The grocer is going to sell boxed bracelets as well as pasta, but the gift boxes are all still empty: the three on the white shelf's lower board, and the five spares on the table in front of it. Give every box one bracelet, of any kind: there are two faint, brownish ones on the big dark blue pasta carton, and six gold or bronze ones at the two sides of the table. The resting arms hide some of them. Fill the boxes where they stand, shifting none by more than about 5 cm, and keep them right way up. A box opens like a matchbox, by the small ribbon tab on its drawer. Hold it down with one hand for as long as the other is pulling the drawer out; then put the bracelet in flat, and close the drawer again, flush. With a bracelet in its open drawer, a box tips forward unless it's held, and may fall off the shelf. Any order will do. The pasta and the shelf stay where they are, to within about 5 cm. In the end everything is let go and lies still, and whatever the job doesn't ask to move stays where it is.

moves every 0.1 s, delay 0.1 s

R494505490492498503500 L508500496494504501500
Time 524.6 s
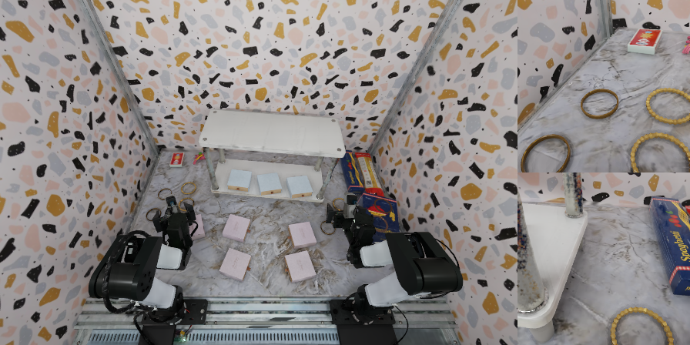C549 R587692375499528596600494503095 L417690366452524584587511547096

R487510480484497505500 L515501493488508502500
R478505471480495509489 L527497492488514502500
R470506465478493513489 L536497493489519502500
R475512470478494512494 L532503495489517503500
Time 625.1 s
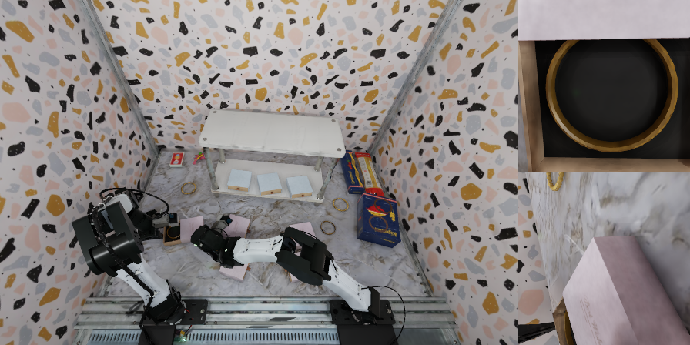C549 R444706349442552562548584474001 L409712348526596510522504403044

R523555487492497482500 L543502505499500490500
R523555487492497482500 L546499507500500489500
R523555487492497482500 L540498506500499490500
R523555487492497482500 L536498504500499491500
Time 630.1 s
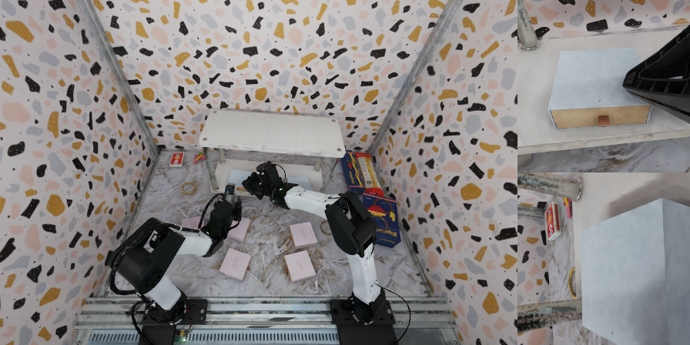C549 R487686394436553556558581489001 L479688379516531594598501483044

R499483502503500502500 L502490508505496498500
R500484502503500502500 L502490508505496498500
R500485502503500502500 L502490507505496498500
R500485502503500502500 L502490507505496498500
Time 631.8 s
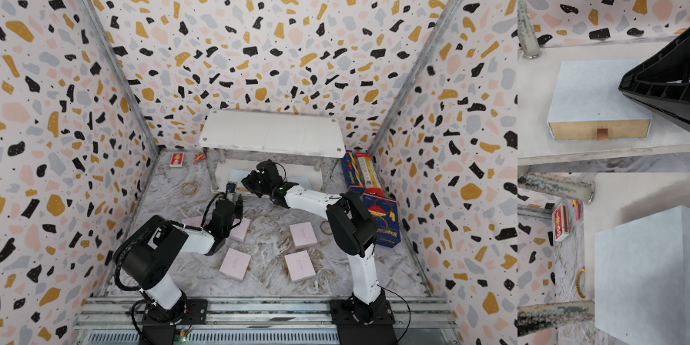C549 R486683395435551557557582491001 L480686380515528595599500485044

R501493500 L500498501
R500493500
R500493499
R500493499
R500493500
R500493500
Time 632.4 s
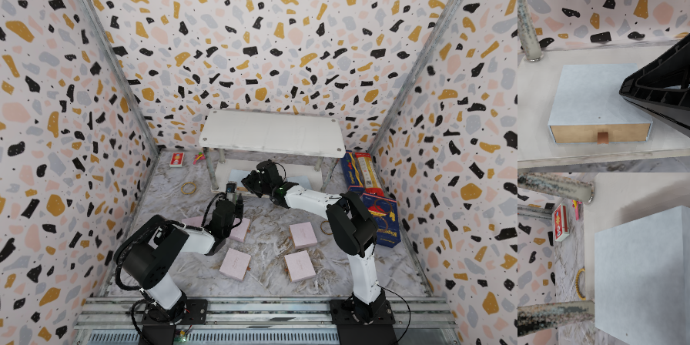C549 R486683395435551557557582491001 L480686381514527595599500486044

R500493500
R498499509
R496505518501499501500
R495514528499499500500
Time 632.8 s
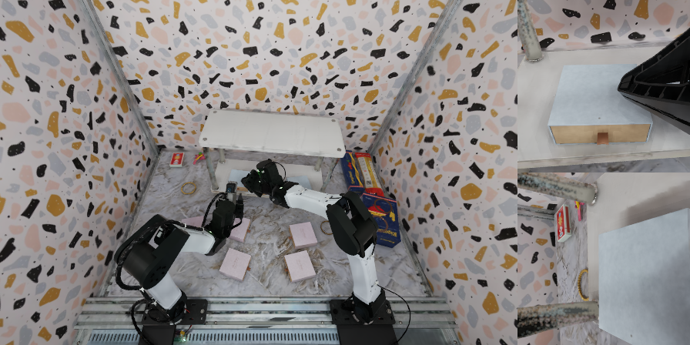C549 R486681396435549557556583493001 L480686381514526595599500486044

R498532535496499497500
R501544533493500495500 L500505507501499499500
R502545528493500494500 L501509514503499498500
R501540516495500496500 L502517520
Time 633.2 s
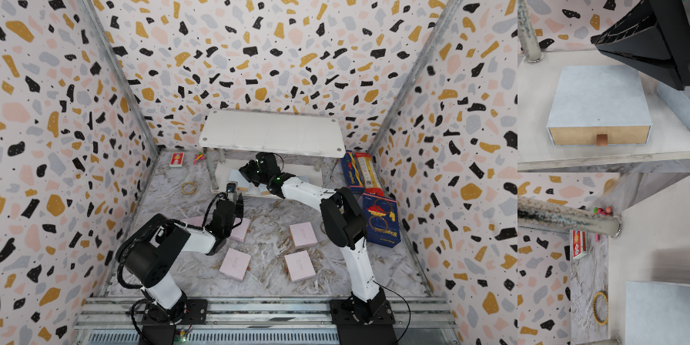C549 R483680407433546559554584495001 L481687382514526596599500486044

R499536508497500498500 L502520522501499499500
R502544499493500495500 L500512523
R505550496491500494500 L500505520501500499500
R507555493489501492500 L500501516
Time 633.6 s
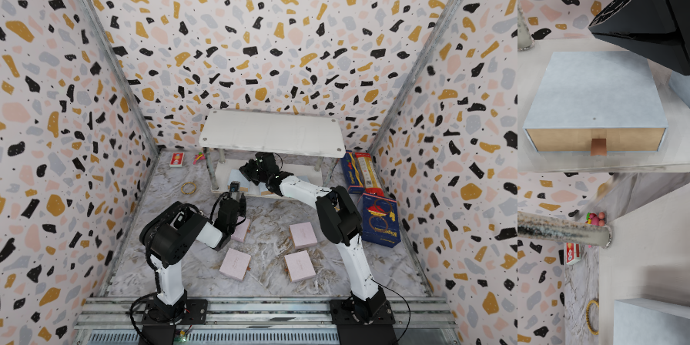C549 R483684410434547559554584495001 L482694389512526596599500488044

R507551493489501492500 L500501509500502500500
R508552492489501492500 L499502505
R508553491489500492500 L498502503
R508553491489500492500 L498503504
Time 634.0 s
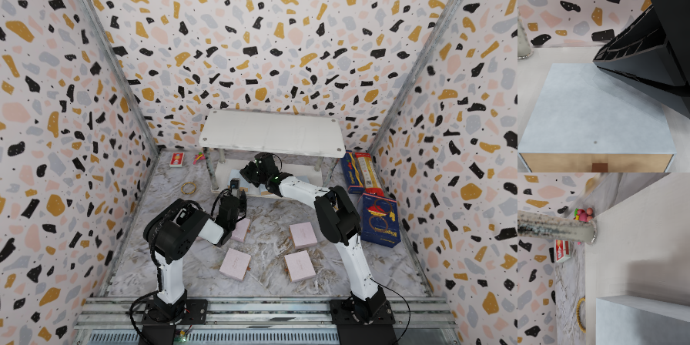C549 R483687410435550557556583492001 L482693391512525596599499488044

R508554491489500492500 L497503504
R508554490489501492500 L497504503
R509553490489501492500 L497505502
R509553490489501492500 L497505502
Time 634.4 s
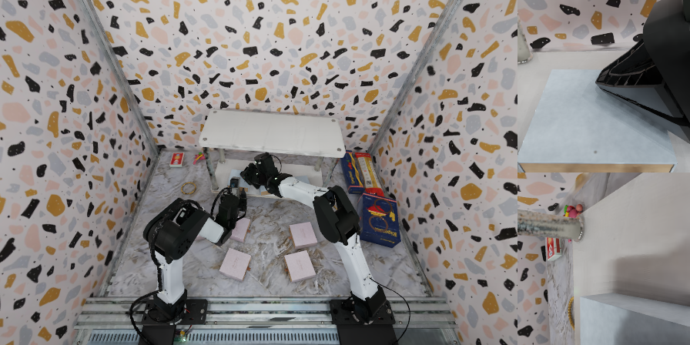C549 R484690409436552556558581491001 L482693392512524596599498488044

R510555489488501492500 L497506503498500502500
R509555489488501492500 L497506502498500502500
R509555489488501492500 L497507501498501502500
R509555489488501492500 L497507500498501502500
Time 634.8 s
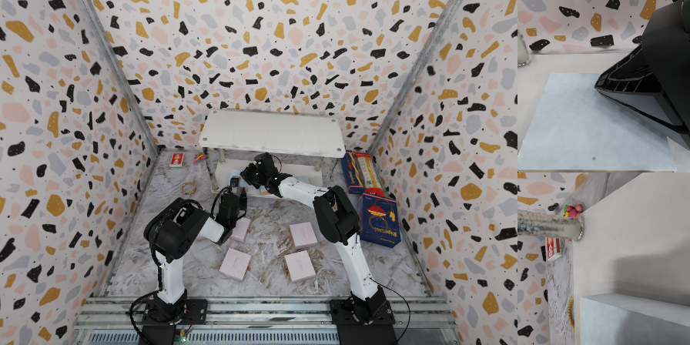C549 R484690409436552556558581491001 L482692393512524596599498488044

R509555489488501492500 L497507500498501502500
R509555489488501492500 L497506500498501502500
R509554489488501492500 L497506500498501502500
R510553488488501492500 L497506500498501502500
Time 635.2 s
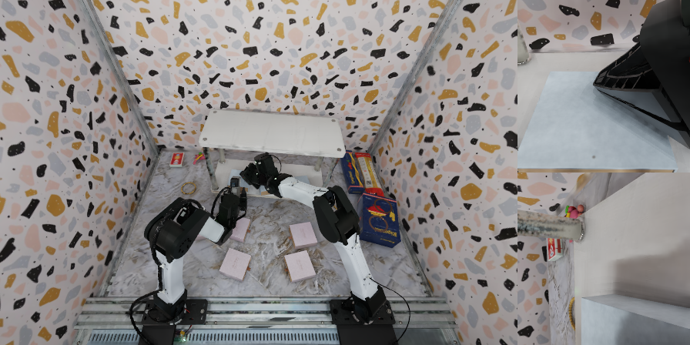C549 R484690410435551557557582491001 L482693393512524596599498488044

R510553488488501491500 L497505500498501502500
R510553488488501491500 L497505500498501502500
R511553488488501491500 L497505500498501502500
R511553488488501491500 L497505500498501502500
R511553488488501491500 L497505500498501502500
R511553488487501491500 L497505500498501502500
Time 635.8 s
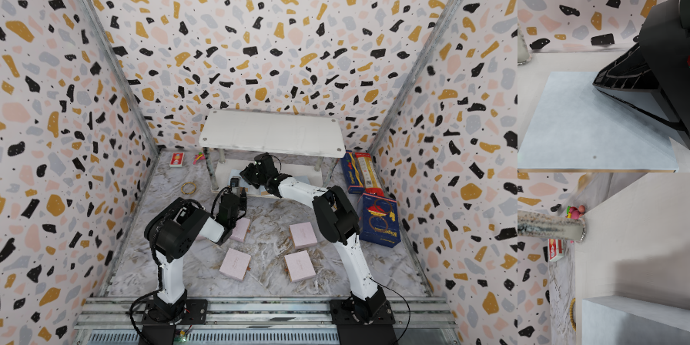C549 R483690410435551557557582492001 L482693393512524596599498488044

R511553487487501491500 L498505499
R511553487487501491500 L499504499
R511553487487501491500 L500503499
R511553487487501491500 L500503499
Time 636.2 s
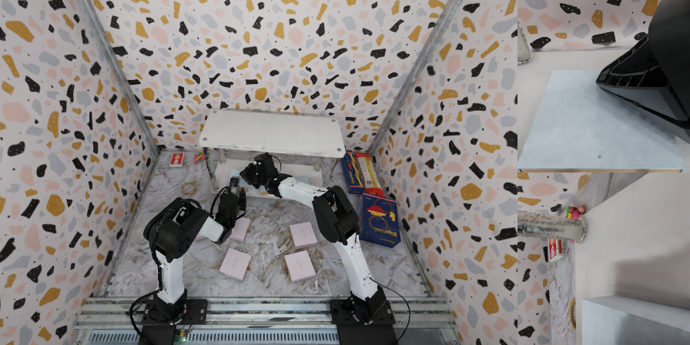C549 R483690410435551557557582492001 L481693393512525596599499488044

R511553488487501491500 L499503499
R511553488487501491500 L499503499
R511553487487501491500 L499503499
R511553487487501491500 L499503499
R511553487487501491500 L499503499
R511553487487501491500 L499503499
R511553487487501491500 L499503499
R511553487487501491500 L499502499
R511553487487501491500 L499502499499500501460
R511553487487501491500 L499502499499500500460
R511553487487501491500 L500500493500500500478
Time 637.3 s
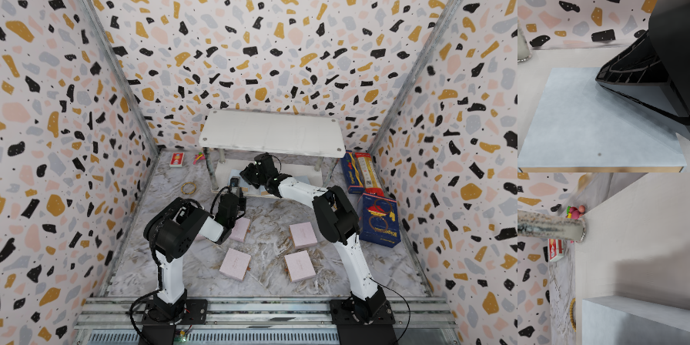C549 R483690410435551557557582492001 L481694393512526596599500487009

R511553487487501491500 L500498487501499499492
R511553487487501491500 L497498477501499499492
R511553487487501491500 L494497468501499499492
R511553487487501491500 L493498463
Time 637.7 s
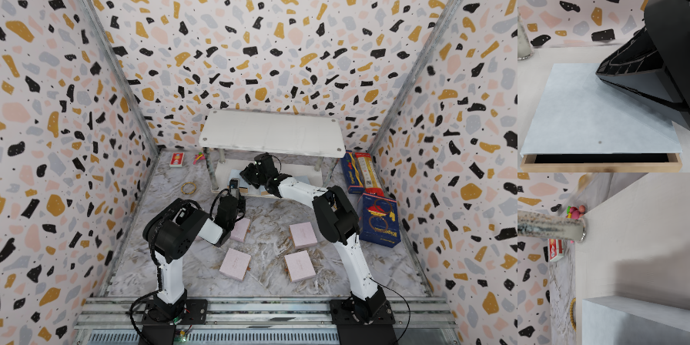C549 R483690410435551557557582492001 L481694390513525596599500487009

R511553487487501491500 L493498462
R511553487487501491500 L493499463
R511553487487501491500 L493500464500498499492
R511553487487501491500 L495501469499499500492
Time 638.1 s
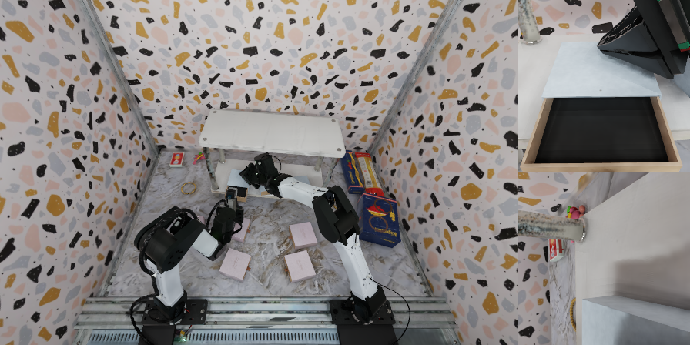C549 R483690410435551557557582492001 L479694379513525596599500487009

R511553487487501491500 L497502474
R511553487487501491500 L498502482
R511553487487501491500 L499502488
R512553488487501491500 L500502491498500500516
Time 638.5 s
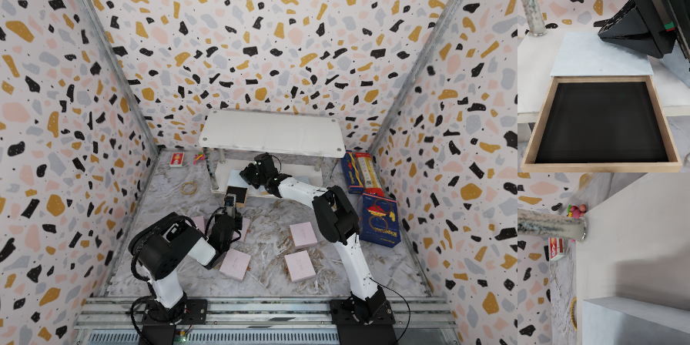C549 R483690410435550556556582492001 L479694373512525596599500488009

R512553488487501491500 L500502491498500500516
R512553488488501491500 L499502492498500500513
R512553488487501491500 L499497495
R512553488487501491500 L499495496
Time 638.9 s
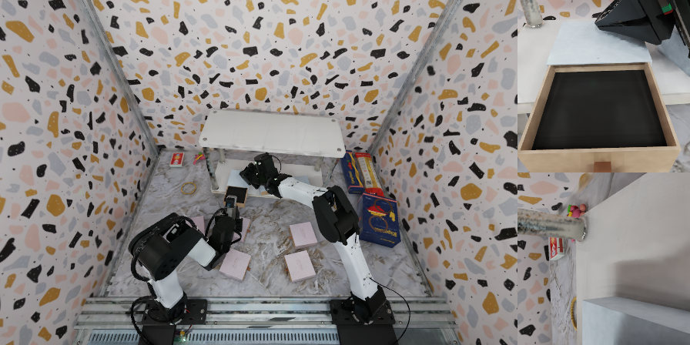C549 R483690410435550556556582492001 L479696372512528595599501487023

R512553488487501491500 L499494496
R512553488487501491500 L495493490495498501500
R512553488487501491500 L490493484489497505500
R512553488487501491500 L480483487484495504500
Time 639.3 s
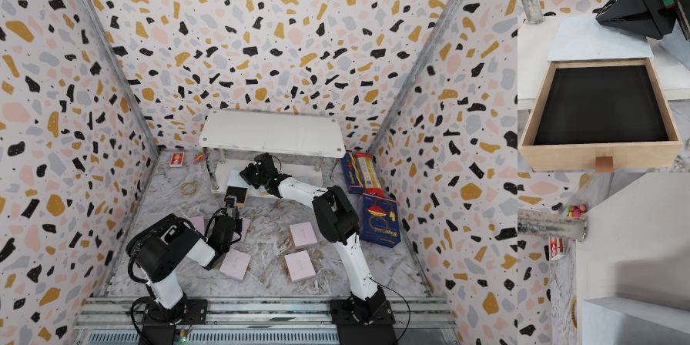C549 R483690410435550556556582492001 L478695371512530595599502487023

R512553488487501491500 L471481494481494503500
R512553488487501491500 L474491497482494502500
R512553488487501491500 L470500501482495501500
R512553488487501491500 L471506503482496500500
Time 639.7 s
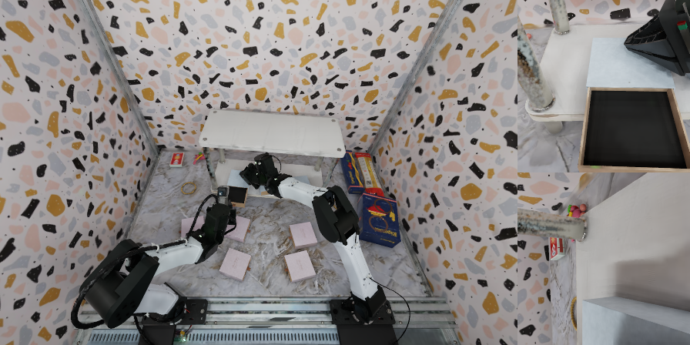C549 R483690410435550556556582492001 L471685371507539592600501493023

R512553488487501491500 L466497509485495498500
R512553488487501491500 L467488514489495496508
R512553488487501491500 L468487516491495496508
R512553488487501491500 L468490516490495496500
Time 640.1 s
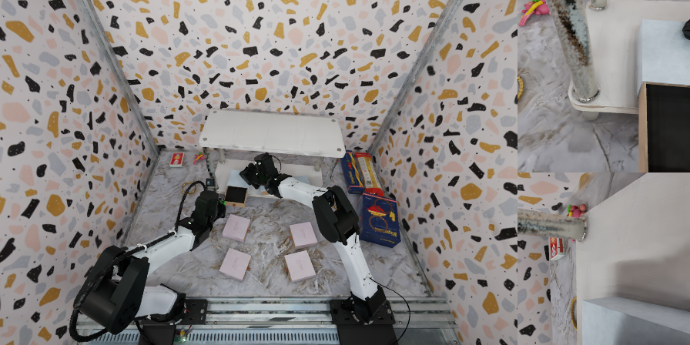C549 R483690410435550556556582492001 L459685375500552585600499501029

R512553488487501491500 L479495510492497497500
R512553488487501491500 L479501511492498498500
R512553488487501491500 L476508512491497499500
R512553488487501491500 L467507517490495499500
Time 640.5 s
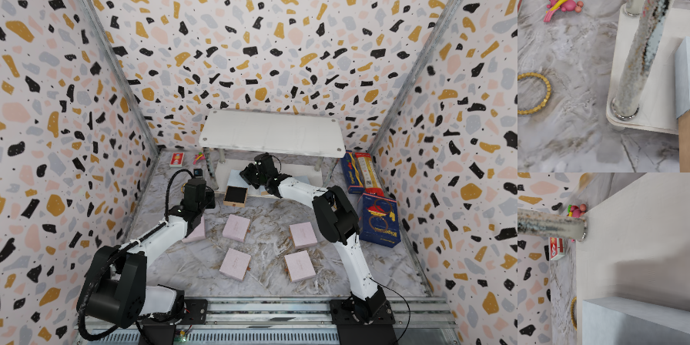C549 R483690410435550556556582492001 L447684381495560580600496509031

R512553488487501491500 L476502514493496500500
R512553488487501491500 L478503514494496500509
R512553488487501491500 L476508514493496500509
R512553488487501491500 L467512518491493500505
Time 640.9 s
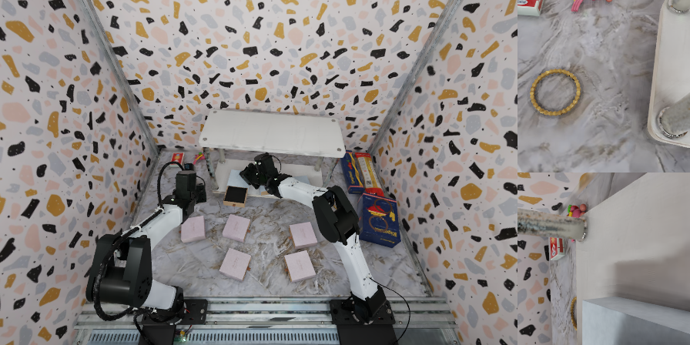C549 R483690410435550556556582492001 L439686385491565575599496515037

R512553488487501491500 L474508513493495500500
R512553488487501491500 L477509513493495500500
R512553488487501491500 L478510513493496500500
R512553488487501491500 L474512516493495500500
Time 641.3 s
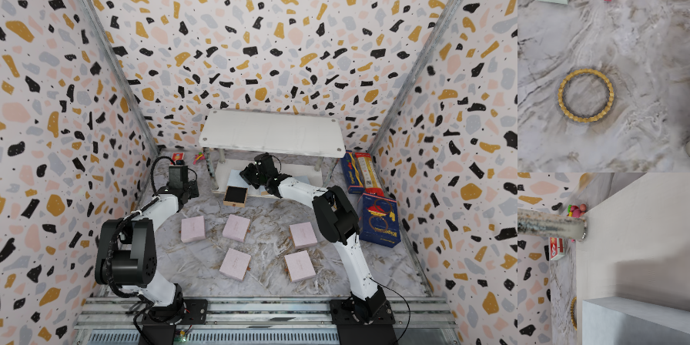C549 R483690410435550556556582492001 L429690390486571569597498522039

R512553488487501491500 L476512512493495500500
R512553488487501491500 L483510510495496500500
R512553488487501491500 L489508509497498500500
R512553488487501491500 L492507509
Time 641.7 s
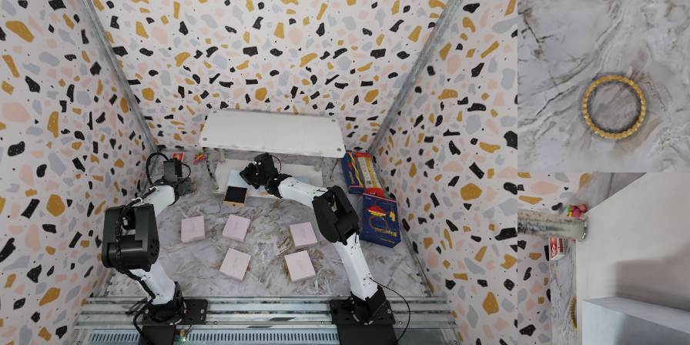C549 R483690410435550556556582492001 L421695394483576563596499528039

R512553488487501491500 L493505508
R512553488487501491500 L494502509500499500500
R512553488487501491500 L494500510
R512553488487501491500 L495499510
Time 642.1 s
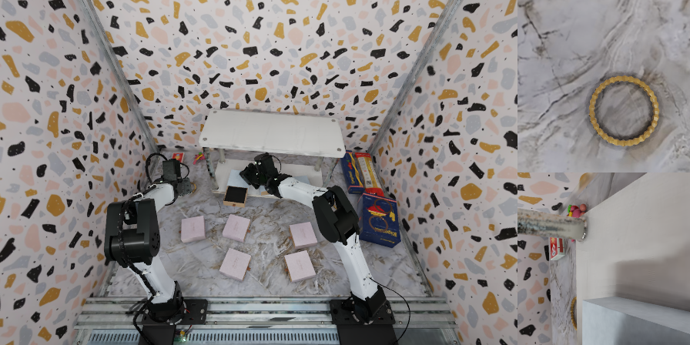C549 R483690410435550556556582492001 L418698395482577561596499529039

R512553488487501491500 L494500509
R512553488487501491500 L495500509501499501500
R512553488487501491500 L497497508
R512553488487501491500 L498495507
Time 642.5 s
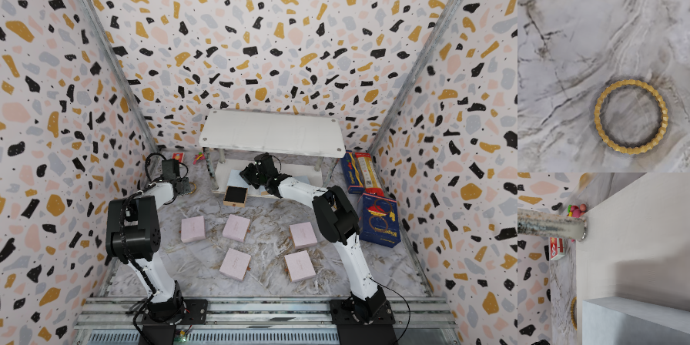C549 R483690410435550556556582492001 L417700396482578559596500529039

R512553488487501491500 L499494506
R512553488487501491500 L499494506
R512553488487501491500 L499494506
R512553488487501491500 L499495505
R512553488487501491500 L499495505
R512553488487501491500 L499496504
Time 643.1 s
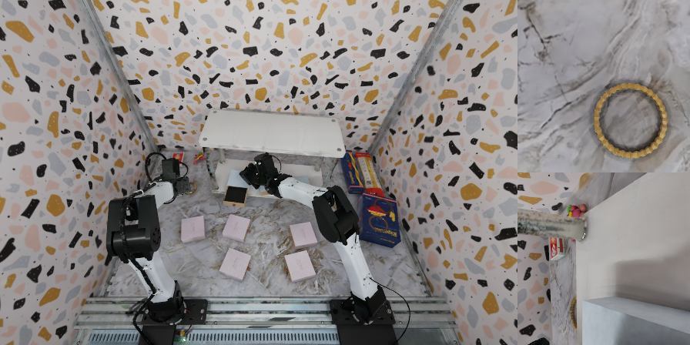C549 R483690410435550556556582492001 L417699397482578560596499529039

R512553488487501491500 L499496504
R512553488487501491500 L499496504
R512553488487501491500 L499496504
R512553488487501491500 L499496504
R512553488487501491500 L499497504
R512553488487501491500 L499497503
R512553488487501491500 L499497503
R512553488487501491500 L499497503
R512553488487501491500 L499497503
R512553488487501491500 L499497503
R512553488487501491500 L499497503
R512553488487501491500 L499497503
R512553488487501491500 L499498502
R512553488487501491500
R512553488487501491500
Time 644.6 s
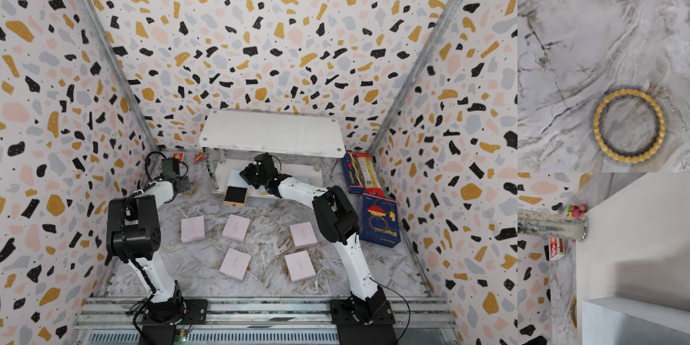C549 R483690410435550556556582492001 L417698398482577561596499529039

R512553488487501491500
R512553488487501491500 L496507511502500500509
R512553488487501491500 L492514522504500500509
R512553488487501491500 L489524528504500500506
R512553488487501491500 L488529528503500500500
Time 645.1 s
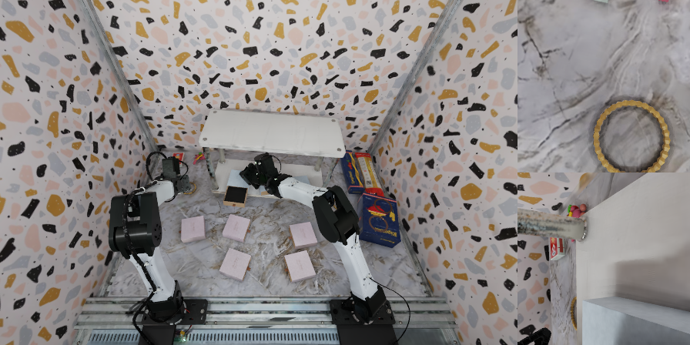C549 R483690410435550556556582492001 L415702402481576562595499530048

R512553488487501491500 L492526521
R512553488487501491500 L495522515
R512553488487501491500 L499515507502501499500
R512553488487501491500 L500512504
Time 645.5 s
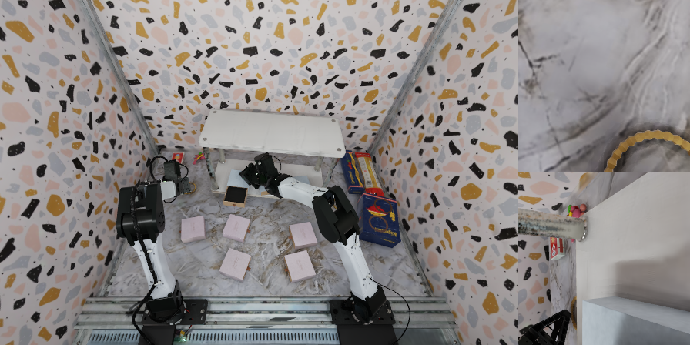C549 R483690410435550556556582492001 L411713407480576562595500531048

R512553488487501491500 L502512500500501499500
R512553488487501491500 L502514497
R512553488487501491500 L502513496498501499460
R512553488487501491500 L503511495498501499460
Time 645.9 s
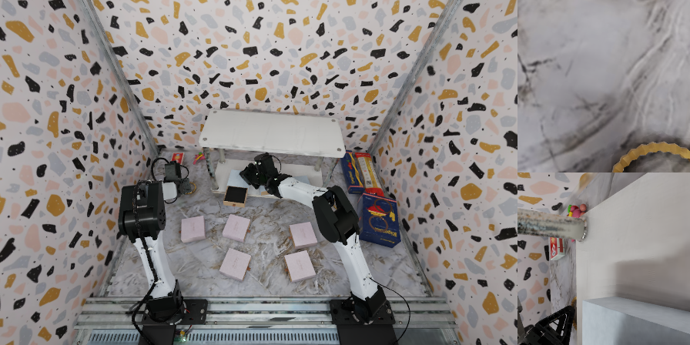C549 R483690410435550556556582492001 L411714408479575563595500531039

R512553488487501491500 L503509494498501498471
R512553488487501491500 L503508494498501498493
R512553488487501491500 L503508494498501498495
R512553488487501491500 L503508494498501498495
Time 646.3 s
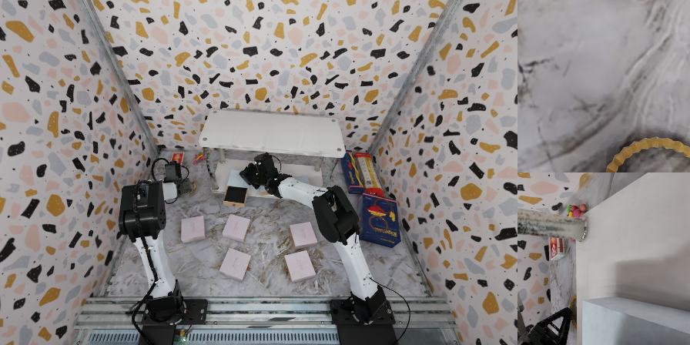C549 R483690410435550556556582492001 L411715408480575563595500531007

R512553488487501491500 L502508493497501498495
R512553488487501491500 L503501489495501498495
R512553488487501491500 L504494484492501498495
R512553488487501491500 L509479477490502499495
R512553488487501491500 L514463470489503500495
R512553488487501491500 L523451459491504501495
R512553488487501491500 L529443454495503502495
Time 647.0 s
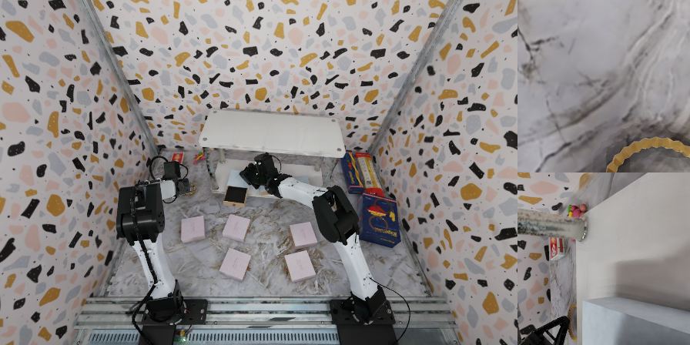C549 R483690410435550556556582492001 L413711403481580557595502530007

R512553488487501491500 L532454450495503502495
R512553488487501491500 L530473447493502501495
R512553488487501491500 L524487447491500501495
R512553488487501491500 L515497457491499500495
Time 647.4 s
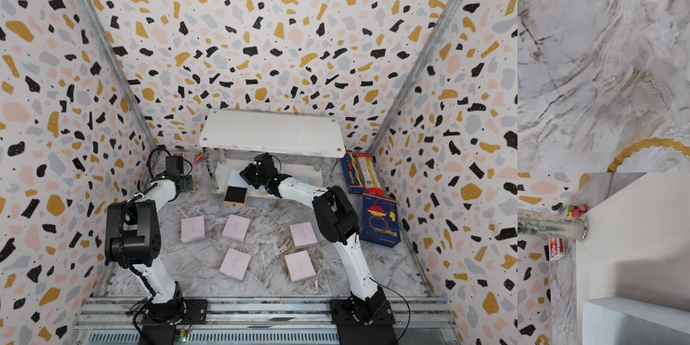C549 R483690410434550556556582492001 L423694392481580557597505525007

R512553488487501491500 L516494458493499501495
R512553488487501491500 L517489457494499501495
R512553488487501491500 L522485451494499501495
R512553488487501491500 L517486460495499501495
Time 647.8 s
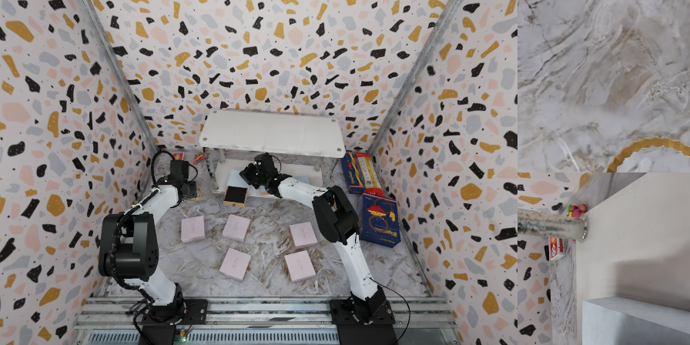C549 R483690410434550556556582492001 L428691383481582554597507523007

R512553488487501491500 L516488460495498501495
R512553488487501491500 L516491457493498501495
R512553488487501491500 L520490452493498502495
R512553488487501491500 L515491460494498501495
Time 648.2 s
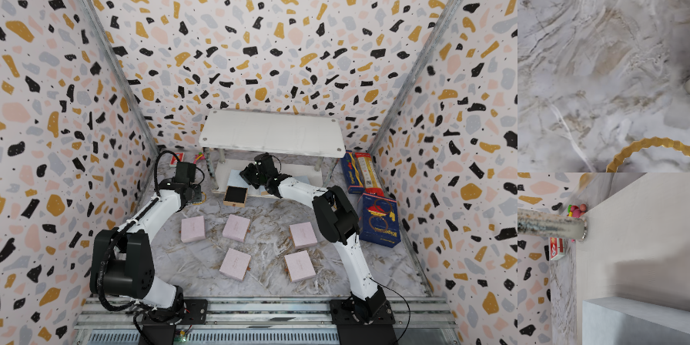C549 R483690410434550556556582492001 L435685375481583553597508521007

R512553488487501491500 L518492466495497501495
R512553488487501491500 L524493470494497502495
R512553488487501491500 L531488472495498502495
R512553488487501491500 L523486479497498501495
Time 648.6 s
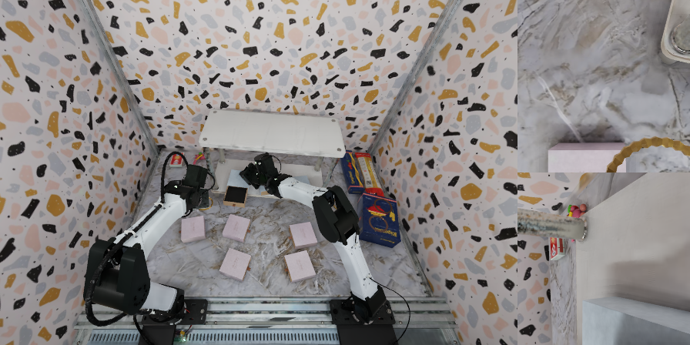C549 R483690410434550556556582492001 L445682368482584550598510519007

R512553488487501491500 L520487490498497501495
R512553488487501491500 L522491497498497502495
R512553488487501491500 L530492503497498502495
R512553488487501491500 L527496501497499501495
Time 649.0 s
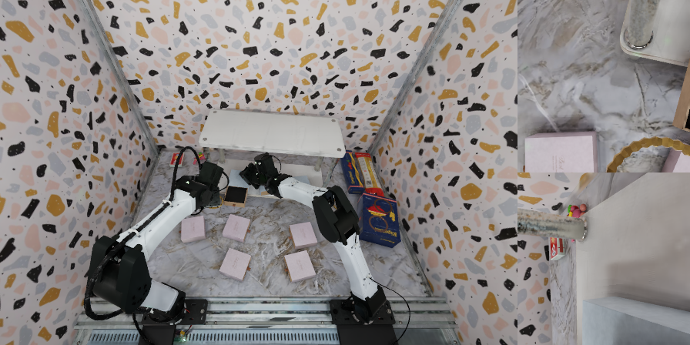C549 R483690410434550556556582492001 L455677368483584551598510517007

R512553488487501491500 L524498503496498502495
R512553488487501491500 L523499505496498502495
R512553488487501491500 L525499509496499502495
R512553488487501491500 L523501506497500502495
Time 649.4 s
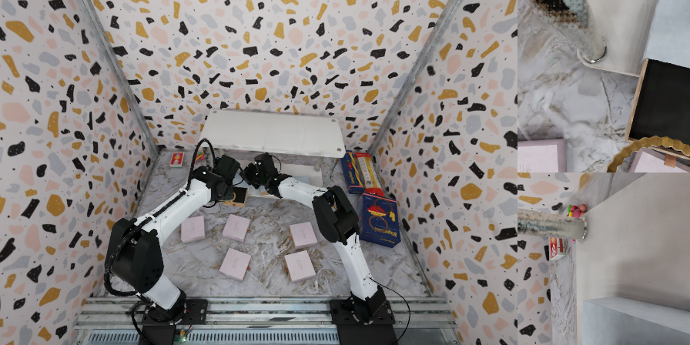C549 R483690410434550556556582492001 L466676374484585550598509515007

R512553488487501491500 L512501500497499502495
R512553488487501491500 L506504499497498503495
R512553488487501491500 L504505500497498503495
R512553488487501491500 L504507502498499503495
